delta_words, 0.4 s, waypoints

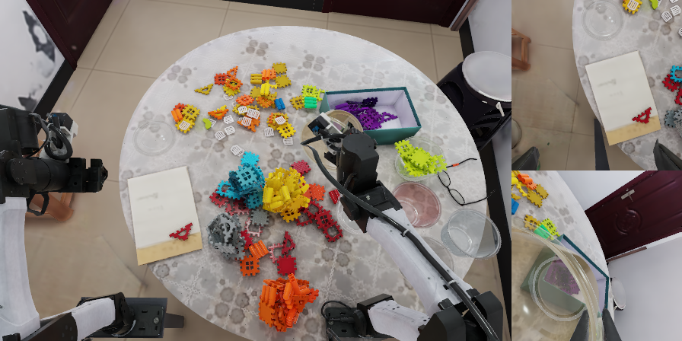R 239 645 437, 17 29 94, 55 -82 15, 9. L -354 613 292, 2 89 45, 100 -2 -1, 92. Camera 927, 2 90 44, 100 -2 0

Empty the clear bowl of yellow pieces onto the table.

R right 46 up 15 near 1 tipnear 5 cw 10 tipleft 19 close 9 L tipaway 0
